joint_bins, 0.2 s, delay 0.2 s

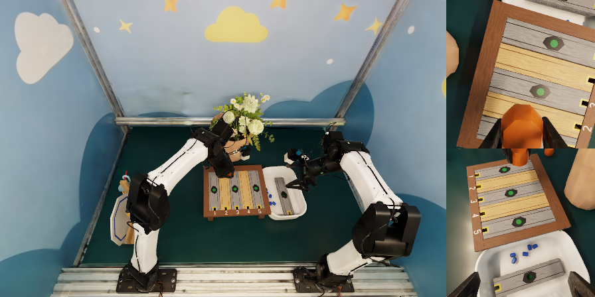R joints -3 91 81 -71 -45 -78, 314 -205 207, 14 69 -71, 98 -20 0, 91. L joints -33 114 108 -65 16 35, 352 21 171, 10 -39 -91, -95 -31 3, 37. Camera -125 58 890, 64 -1 -77, 0 -100 2

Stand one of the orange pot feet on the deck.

128 128 128 128 128 128 255 120 134 125 138 127 125 0
